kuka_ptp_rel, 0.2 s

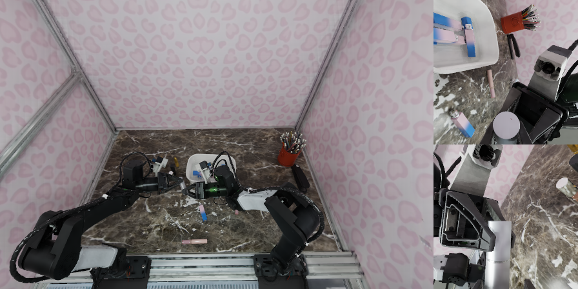R joints 40 96 40 35 -42 46, 248 58 149, 8 96 -27, 47 -27 -84, 38. L joints -14 77 33 14 57 -48, 282 92 166, 26 -93 -28, -17 -32 93, 20. Camera -115 -56 885, 64 -1 -77, -1 -100 1

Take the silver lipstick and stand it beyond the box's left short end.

R: PTP_REL {A1 -1.01, A2 -1.37, A3 -1.21, A4 -0.63, A5 -1.01, A6 -0.51}
R: GRIP(39.6)
L: PTP_REL {A1 1.81, A2 -1.40, A3 0.29, A4 -3.41, A5 1.67, A6 2.26}
L: GRIP(0.0)
